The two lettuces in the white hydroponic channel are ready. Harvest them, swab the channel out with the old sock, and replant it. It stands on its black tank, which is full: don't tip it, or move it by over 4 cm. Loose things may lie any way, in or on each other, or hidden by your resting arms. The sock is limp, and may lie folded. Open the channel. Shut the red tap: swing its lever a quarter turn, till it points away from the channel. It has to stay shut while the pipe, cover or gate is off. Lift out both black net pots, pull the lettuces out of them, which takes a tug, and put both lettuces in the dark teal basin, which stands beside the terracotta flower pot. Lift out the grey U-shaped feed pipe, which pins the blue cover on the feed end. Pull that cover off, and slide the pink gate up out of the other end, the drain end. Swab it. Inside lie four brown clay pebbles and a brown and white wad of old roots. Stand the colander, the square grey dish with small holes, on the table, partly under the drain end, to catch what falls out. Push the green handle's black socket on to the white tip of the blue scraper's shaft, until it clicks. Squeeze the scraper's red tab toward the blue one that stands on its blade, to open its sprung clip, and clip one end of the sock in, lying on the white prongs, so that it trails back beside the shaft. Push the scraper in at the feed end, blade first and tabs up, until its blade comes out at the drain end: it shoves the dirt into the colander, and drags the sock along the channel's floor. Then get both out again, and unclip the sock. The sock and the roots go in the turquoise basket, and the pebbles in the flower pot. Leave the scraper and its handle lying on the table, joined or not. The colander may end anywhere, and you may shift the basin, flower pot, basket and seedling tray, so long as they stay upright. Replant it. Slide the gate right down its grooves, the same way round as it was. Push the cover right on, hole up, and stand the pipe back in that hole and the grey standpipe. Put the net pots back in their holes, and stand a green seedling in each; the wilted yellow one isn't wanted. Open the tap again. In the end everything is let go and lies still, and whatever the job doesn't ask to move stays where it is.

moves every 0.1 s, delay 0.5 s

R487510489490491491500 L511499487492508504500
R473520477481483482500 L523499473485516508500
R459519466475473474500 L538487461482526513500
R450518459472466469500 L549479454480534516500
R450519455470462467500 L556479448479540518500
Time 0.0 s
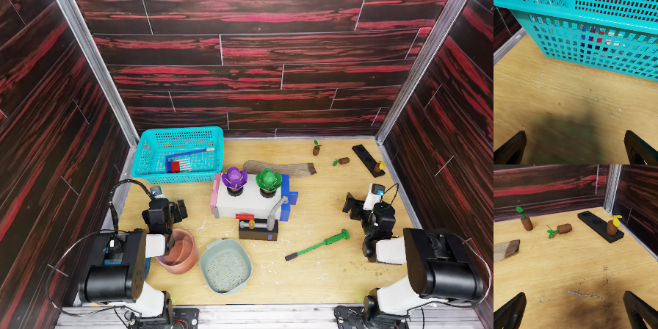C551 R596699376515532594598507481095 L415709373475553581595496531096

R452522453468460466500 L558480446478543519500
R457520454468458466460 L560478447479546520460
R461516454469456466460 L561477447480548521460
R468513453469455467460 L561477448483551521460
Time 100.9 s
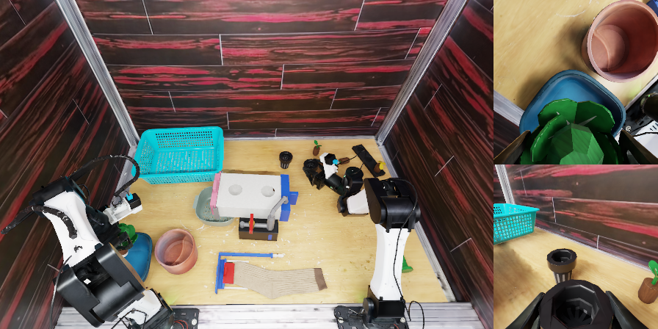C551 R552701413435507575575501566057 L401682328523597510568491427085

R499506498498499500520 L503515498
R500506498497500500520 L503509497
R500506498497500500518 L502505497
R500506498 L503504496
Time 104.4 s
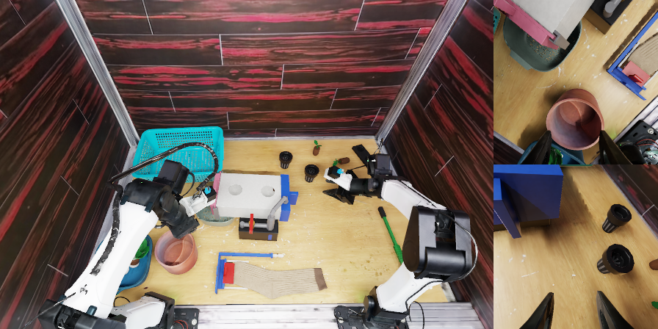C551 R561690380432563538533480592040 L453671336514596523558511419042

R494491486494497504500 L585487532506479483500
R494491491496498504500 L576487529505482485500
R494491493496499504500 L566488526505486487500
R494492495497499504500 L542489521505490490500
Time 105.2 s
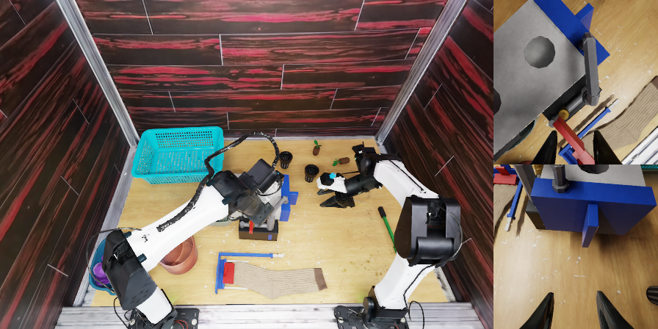C551 R553687365428569501500498600040 L506671347529590533572502431036

L509490512505498496500
L508492511504499497500
L505496508503499498500
L502500504
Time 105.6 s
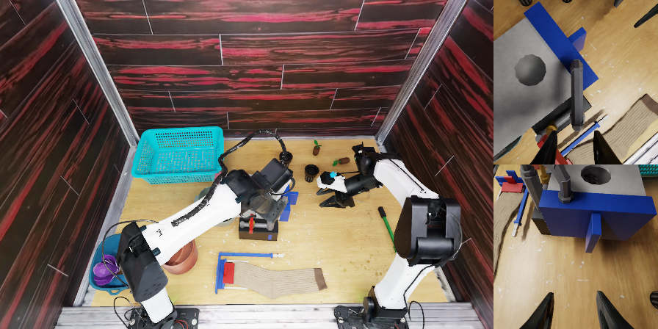C551 R552686364426568499499500600040 L510671348530589534576500435036

hold
hold
L499502499
L499502499
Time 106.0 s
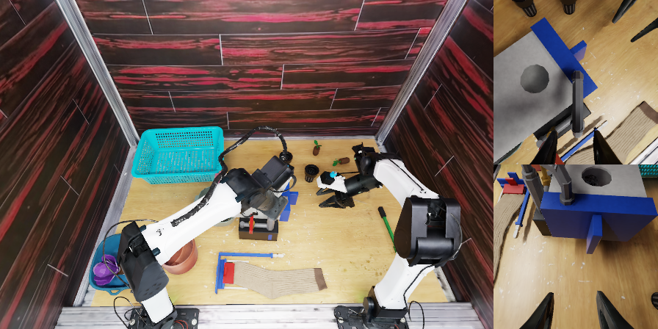C551 R551686364426567499499501600040 L512668351532587538577500436036

L499502499
L499502499
L499502499
L499502499
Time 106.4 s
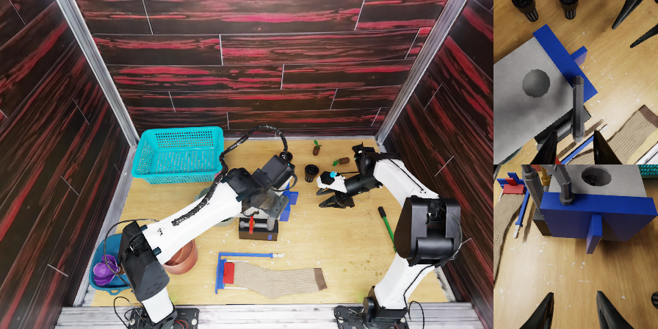C551 R551686364426567499500501600040 L513668351533586539577500436036

L499502499
L499502499
L499502499
L499502499
L499502499
L499502499
L499502499
L499502499
L505510504
L511517509501501499500
L513524512
L514524512501501499500
L512516510
L509509509501501498500
L506503506
L505499505
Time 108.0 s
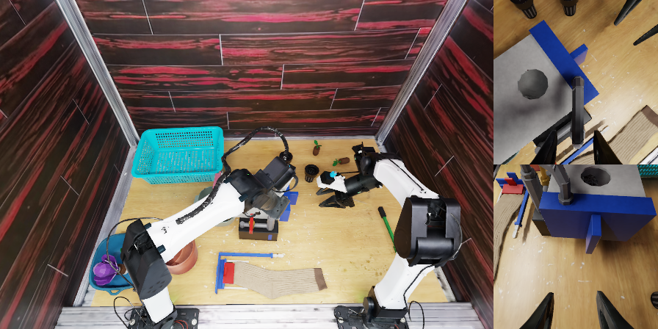C551 R551686364426567499500501600040 L514672352531587538577501436036

L504497505
L503496504502501498500
L503496504
L503496504
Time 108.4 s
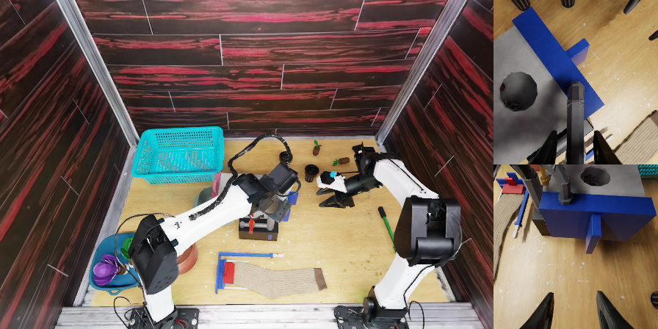C551 R551686364426567499500501600040 L516679353530588537577501436036

L502497503501500498464
L501497503501500498464
L500498502500500499485
L500499501500500499489
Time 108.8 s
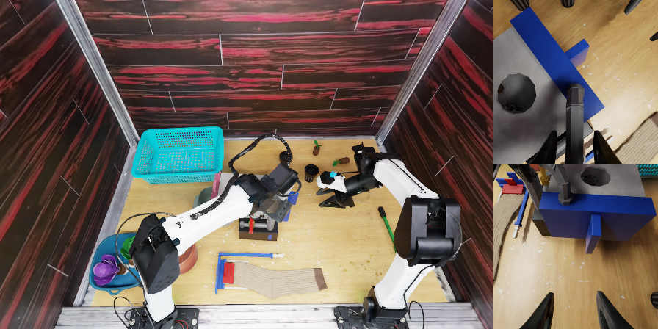C551 R551686364426567499500501600040 L516679354530588537577501436036

L500498501501500499489
L500498501501500499489
L501493502503500498490
L502487503504500497490
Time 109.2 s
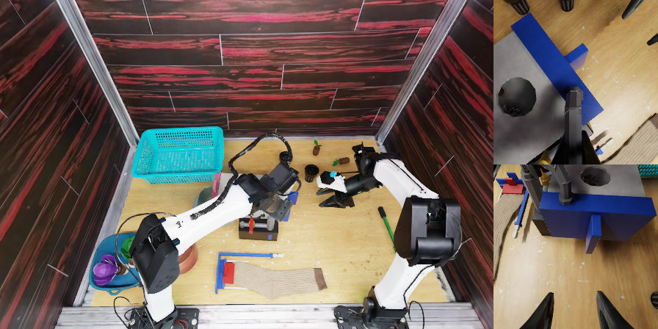C551 R551686364426567499500501600040 L517679354531587537576500435012

L500484501506500495490
L498481499508500493490
L498482499508499493490
L499483500506499495490
L501479502510499492490
L503474504515498488490
L499477499516499487490
